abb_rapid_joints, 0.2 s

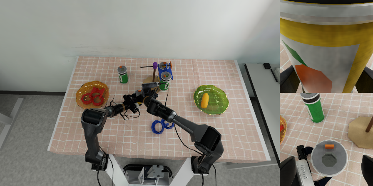R joints 56 102 -87 -37 41 62, 354 56 228, 67 28 -68, 28 -95 -12, 87. L joints -11 112 -42 49 -47 -11, 389 87 59, 57 -67 -47, -81 -57 -16, 67. Camera -91 41 1034, 49 3 -87, 3 -100 -1
T_ROB_R: MoveAbsJ [56.2,102.3,-86.8,-36.7,41.2,62.1], vmax, fine, tool0;
T_ROB_R: g_MoveTo 86.7;
T_ROB_L: MoveAbsJ [-10.9,112.3,-42.1,49.0,-47.3,-11.1], vmax, fine, tool0;
T_ROB_L: g_MoveTo 66.8;

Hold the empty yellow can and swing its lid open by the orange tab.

T_ROB_R: MoveAbsJ [56.1,102.5,-87.6,-36.4,41.9,61.7], vmax, fine, tool0;
T_ROB_R: g_MoveTo 87.7;
T_ROB_L: MoveAbsJ [-11.3,110.9,-41.2,48.4,-47.7,-11.0], vmax, fine, tool0;
T_ROB_L: g_MoveTo 26.0;
